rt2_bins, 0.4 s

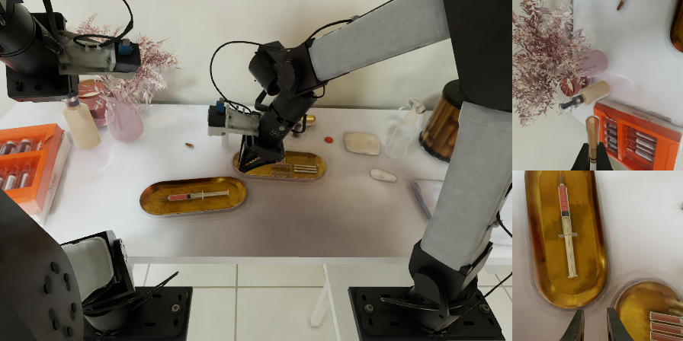R 269 46 66, 0 49 -87, 100 3 2, 21. L 232 301 256, 65 11 -75, -74 -13 -66, 7. Camera -182 46 486, 72 -4 -70, -2 -100 4

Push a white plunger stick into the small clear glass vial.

0 138 92 127 124 130 120 195 128 128 128 128 128 128 255
